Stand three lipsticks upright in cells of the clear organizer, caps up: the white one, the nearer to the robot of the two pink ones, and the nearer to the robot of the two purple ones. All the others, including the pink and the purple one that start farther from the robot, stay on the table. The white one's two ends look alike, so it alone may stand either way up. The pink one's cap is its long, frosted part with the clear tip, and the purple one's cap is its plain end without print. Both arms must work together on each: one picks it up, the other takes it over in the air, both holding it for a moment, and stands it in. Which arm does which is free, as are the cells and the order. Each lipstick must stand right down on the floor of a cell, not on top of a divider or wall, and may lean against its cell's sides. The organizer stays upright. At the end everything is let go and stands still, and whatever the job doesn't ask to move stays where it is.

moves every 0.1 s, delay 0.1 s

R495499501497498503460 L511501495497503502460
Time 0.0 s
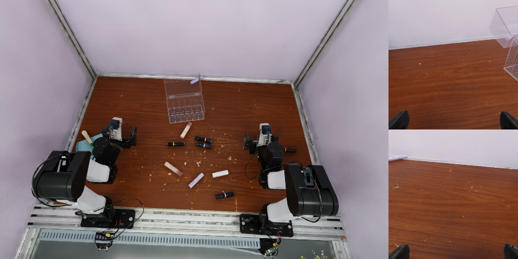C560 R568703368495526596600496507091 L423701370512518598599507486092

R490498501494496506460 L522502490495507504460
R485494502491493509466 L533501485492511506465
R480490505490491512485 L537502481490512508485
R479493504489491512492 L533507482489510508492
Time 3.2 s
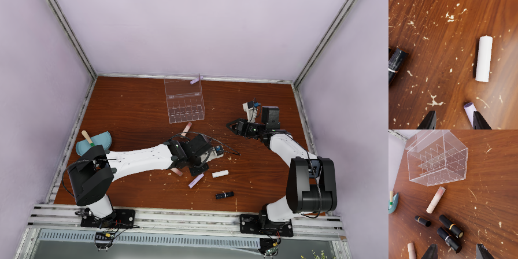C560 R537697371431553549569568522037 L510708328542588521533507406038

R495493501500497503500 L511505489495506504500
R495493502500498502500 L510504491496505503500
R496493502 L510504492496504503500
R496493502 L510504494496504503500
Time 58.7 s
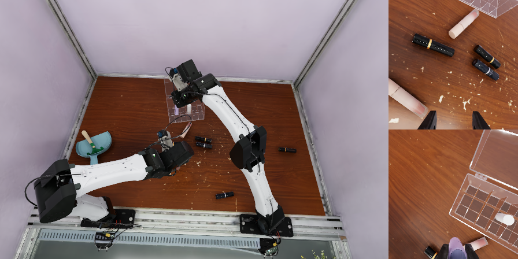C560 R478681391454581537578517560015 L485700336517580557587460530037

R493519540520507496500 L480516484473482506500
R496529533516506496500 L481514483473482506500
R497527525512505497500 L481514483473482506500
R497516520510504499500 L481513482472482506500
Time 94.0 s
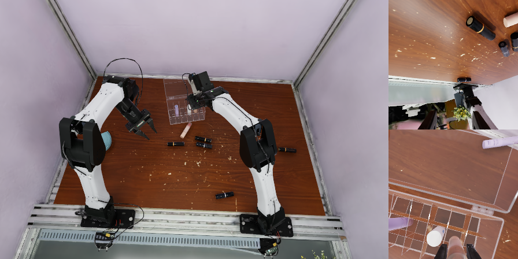C560 R498700407473578556590500543018 L457688349552578466573480566037

R499489500503500502500
R499487500503500502500
R499488500504500502500
R499491500503500502500
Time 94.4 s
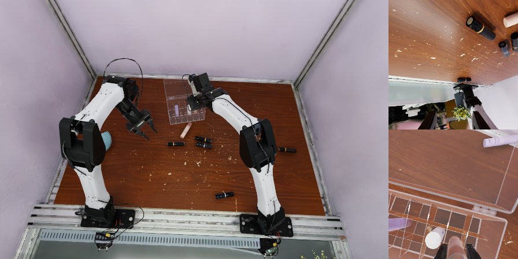C560 R498702407473578556590500543018 L457688349552578466573480566037

R499492499503500502500
R499489501503500502500
R499491500503500502500
R498490500503500502500
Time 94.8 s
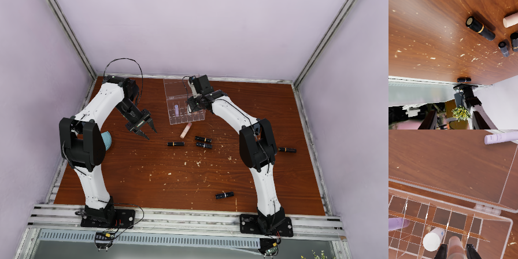C560 R498704407473578557590500543018 L457688350552578466573480566037

R499493500503500502500
R498493500503500502500
R498492501503500502500
R498492501503500502500
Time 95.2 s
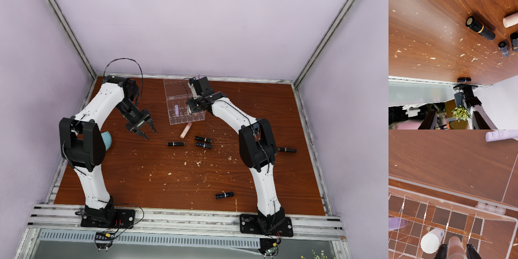C560 R499706407473578557590500543018 L457688350552578466573480566037

R499495500
R499496499
R500499498
R500502497
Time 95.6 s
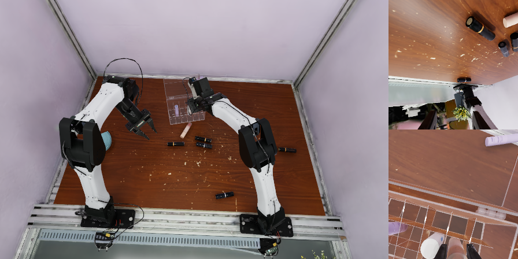C560 R498706408472576559590500543019 L457688350552578466573480566037

R500504497
R501504496
R501503496
R501503496
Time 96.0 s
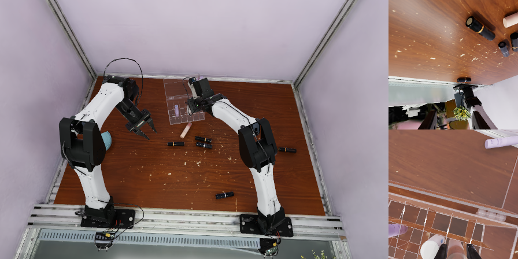C560 R498706408471575560590500543018 L457688350552578466573480565037

R501503496
R501504495
R501503496
R501503496
R501503496
R501504496
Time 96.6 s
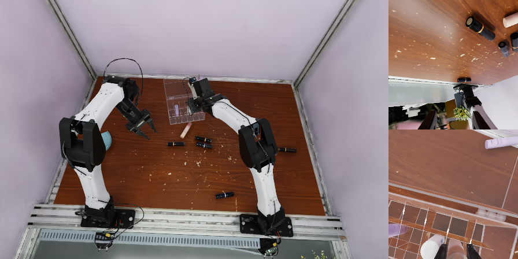C560 R498706408471575560590500543018 L457688350552578466573480565037

R501503496
R501502497499500499514
R500501498499500500510
R500500499499500500505
R499497500
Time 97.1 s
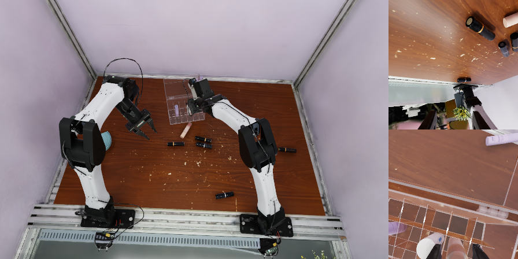C560 R498707407471575559590500544029 L457688350552578466573480565037

R499497500
R499497500
R499491500
R499485500
R499473501
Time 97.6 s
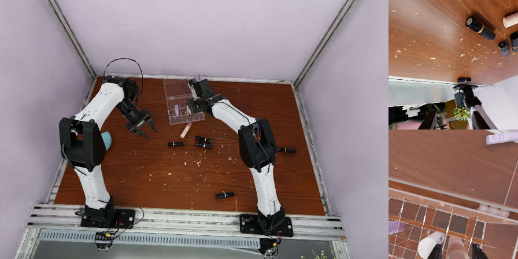C560 R498707407472576559590500544028 L457688350552578466573480565037

R498460502
R500452499
R503450493
R508454485
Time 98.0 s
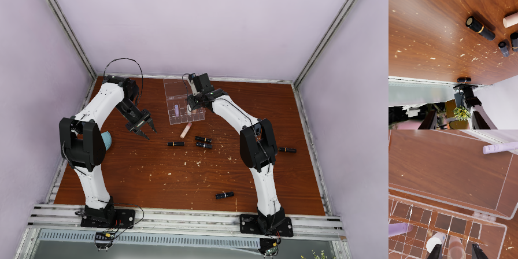C560 R498700408471576558590500544028 L457688350552578466573480565037

R511454481
R509459483503500501500
R508469486
R507482487
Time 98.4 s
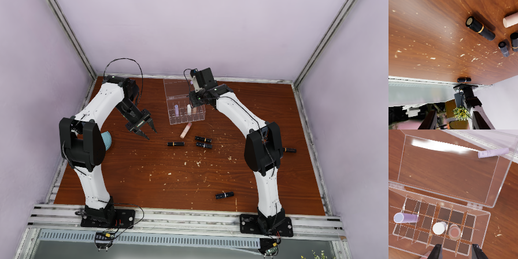C560 R500690404471575559590500544028 L457688350552578466573480565037

R505491491
R503492493
R502488496
R502487496
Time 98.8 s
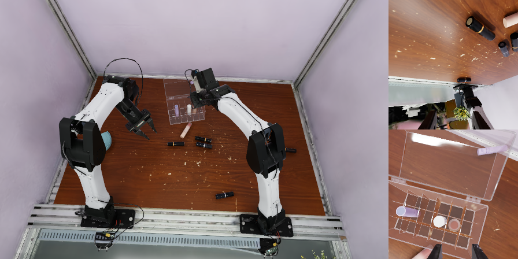C560 R501689402472576558590500544028 L457688350552578466573480565037

R502487496
R501487497
R501487497
R501486497
R501486497
R501486497
R501486497
R501486497
R501487497
R501490498
R501496499
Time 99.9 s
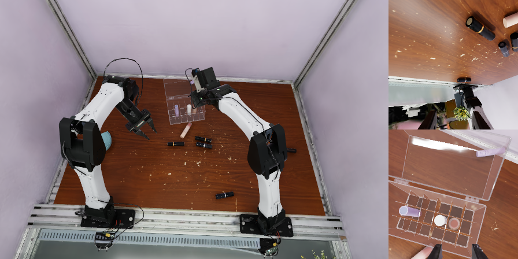C560 R501687401471575559590500544028 L457688350552578466573480565037

hold
R501503500
R500502500
R500502500
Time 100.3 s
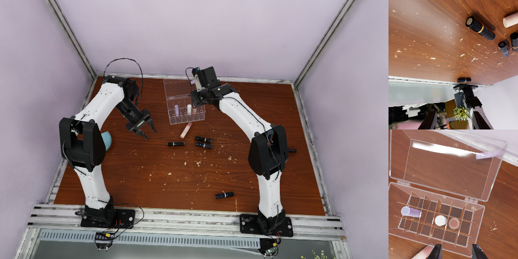C560 R501686401471575560590500544028 L457688350552578466573480565037

R500502500
R500502500
R500502500
hold
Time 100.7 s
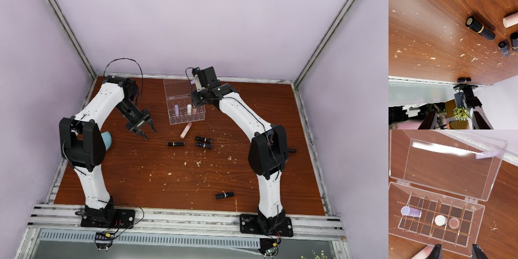C560 R501686401471575559590500544028 L457688350552578466573480565037

R500502500
hold
hold
hold
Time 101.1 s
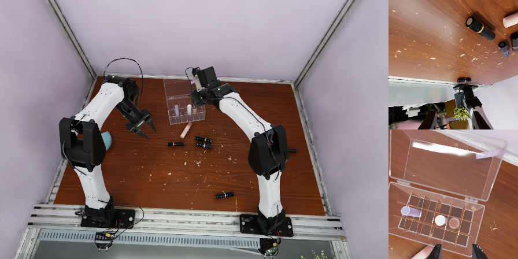C560 R501686401471575559590500544028 L457688350552578466573480565037

hold
hold
hold
hold
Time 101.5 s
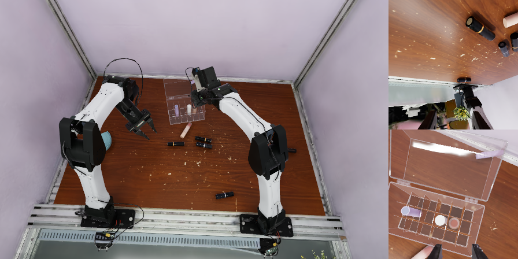C560 R501686401471575559590500544028 L457688350552578466573480565037

done
